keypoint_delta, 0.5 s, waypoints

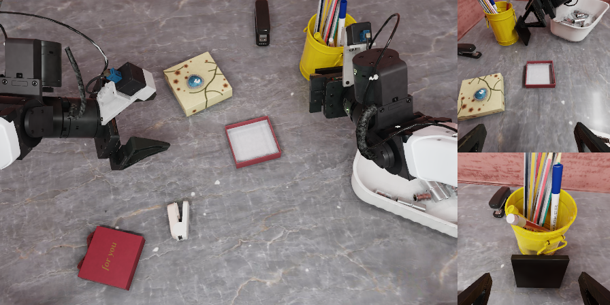R 183 613 454, -11 52 85, 99 -1 14, 94. L -129 569 340, 81 53 27, 29 5 -96, 93. Camera 710, -2 90 45, 100 2 0

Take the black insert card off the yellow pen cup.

R502523519501499502501501501 L501496497504496495505491504
